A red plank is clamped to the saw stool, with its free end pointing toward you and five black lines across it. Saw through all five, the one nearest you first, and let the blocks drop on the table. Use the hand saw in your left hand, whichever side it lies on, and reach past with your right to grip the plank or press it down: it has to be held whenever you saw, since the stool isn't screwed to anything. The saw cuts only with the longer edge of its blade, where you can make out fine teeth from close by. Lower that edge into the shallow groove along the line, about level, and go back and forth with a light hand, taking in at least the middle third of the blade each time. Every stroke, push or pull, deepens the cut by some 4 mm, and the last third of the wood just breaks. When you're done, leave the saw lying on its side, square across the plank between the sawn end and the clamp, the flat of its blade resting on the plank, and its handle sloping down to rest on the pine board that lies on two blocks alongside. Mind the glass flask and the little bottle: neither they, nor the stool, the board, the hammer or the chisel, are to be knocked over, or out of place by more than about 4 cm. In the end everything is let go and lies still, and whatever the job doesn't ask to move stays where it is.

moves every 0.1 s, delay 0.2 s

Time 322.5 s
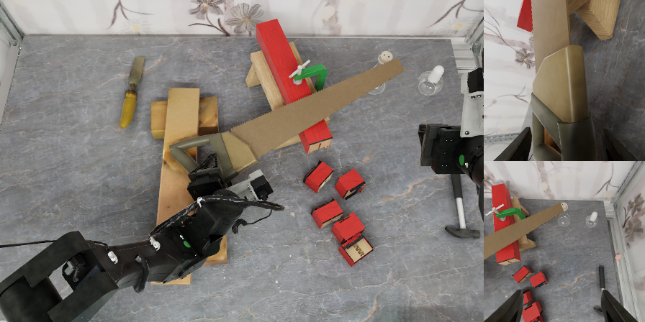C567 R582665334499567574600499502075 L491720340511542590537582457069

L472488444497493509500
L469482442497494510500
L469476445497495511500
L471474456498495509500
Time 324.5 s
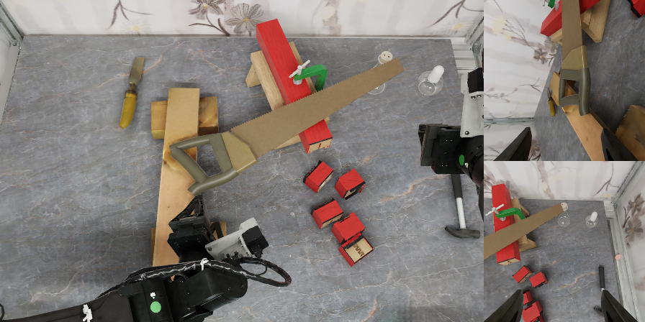C567 R582665334499567574600499502075 L487697309511541590537583458069

hold
hold
hold
hold
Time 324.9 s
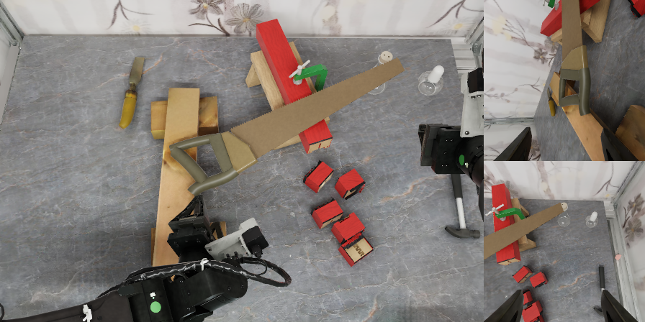C567 R582665334499567574600499502075 L487697309511541590537583458069

hold
hold
hold
hold
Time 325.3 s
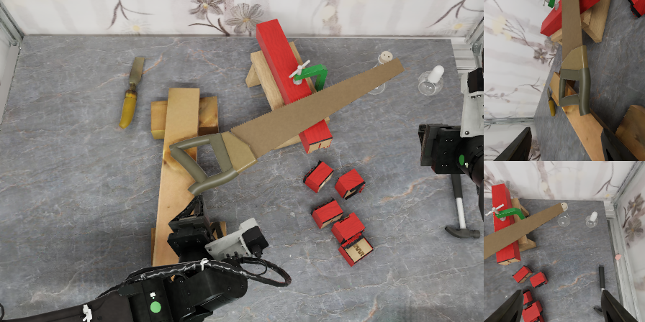C567 R582665334499567574600499502075 L487697309511541590537583458069

hold
hold
hold
hold
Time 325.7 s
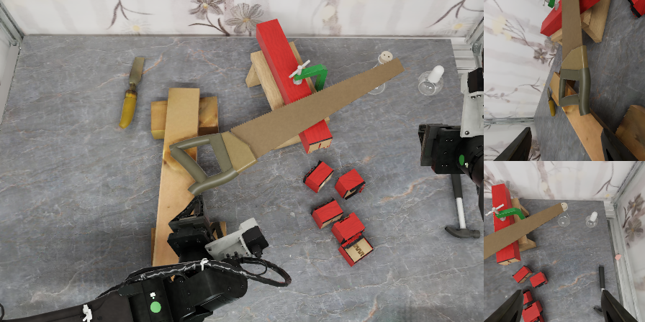C567 R582665334499567574600499502075 L487697309511541590537583458069

done
